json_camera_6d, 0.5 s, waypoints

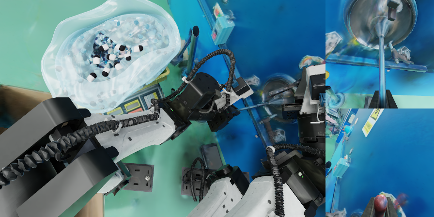R 297 -72 319, 13 -95 28, 79 -7 -61, 13. L 213 9 469, 92 4 40, 21 80 -56, 8. Camera 1071, -4 -32 -95
{"right": {"position": [0.297, -0.072, 0.319], "rotation": [-0.603, -0.300, -0.739, 0.786, -0.071, -0.614], "gripper": 0.013}, "left": {"position": [0.213, 0.009, 0.469], "rotation": [0.344, -0.600, -0.723, 0.207, 0.799, -0.565], "gripper": 0.008}}

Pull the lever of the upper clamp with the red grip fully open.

{"right": {"position": [0.273, -0.073, 0.295], "rotation": [-0.831, -0.171, -0.530, 0.552, -0.127, -0.824], "gripper": 0.000}, "left": {"position": [0.213, 0.009, 0.469], "rotation": [0.343, -0.600, -0.723, 0.208, 0.799, -0.564], "gripper": 0.000}}
